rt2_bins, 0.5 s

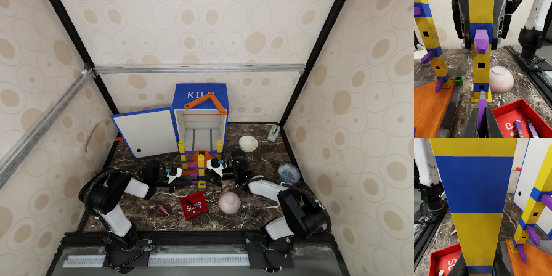R 232 -15 192, 1 99 -17, 100 -1 1, 22. L 233 48 124, -1 -99 -12, -100 2 -1, 9. Camera -145 -36 907, 64 0 -77, -1 -100 0

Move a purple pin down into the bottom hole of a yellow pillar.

0 128 128 128 128 128 128 255 129 123 127 128 129 130 255
